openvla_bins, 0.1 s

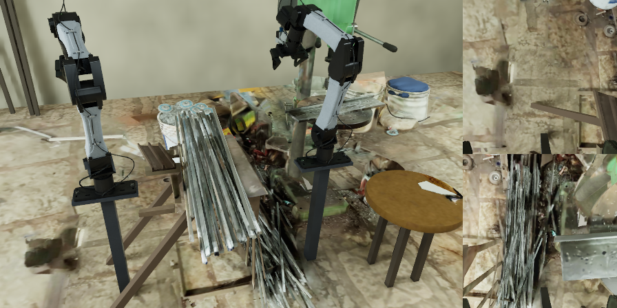R 216 -356 1496, -13 54 83, 94 -20 28, 92. L -529 -265 1317, -11 52 85, 97 -15 22, 92. Camera 686, 0 -86 -50

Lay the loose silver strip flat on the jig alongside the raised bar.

113 136 127 127 111 110 255 128 128 128 128 128 128 255
